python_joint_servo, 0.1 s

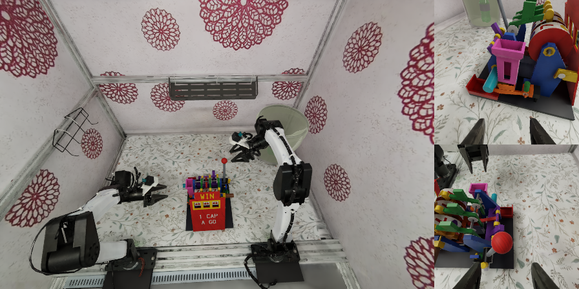R joints 3 114 109 -86 -56 -88, 367 -144 243, -5 82 -57, 100 4 -4, 53. L joints 8 79 36 -31 67 71, 245 182 139, 23 -90 -37, -97 -25 1, 44. Camera -116 -46 884, 65 -3 -76, -4 -100 0
right.servo_j([0.048, 1.995, 1.900, -1.507, -0.983, -1.533])
right.gripper.move(0.053)
left.servo_j([0.139, 1.380, 0.633, -0.543, 1.174, 1.243])
left.gripper.move(0.044)

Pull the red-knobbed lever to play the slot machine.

right.servo_j([0.046, 1.990, 1.883, -1.512, -0.989, -1.536])
right.gripper.move(0.052)
left.servo_j([0.139, 1.380, 0.633, -0.543, 1.175, 1.243])
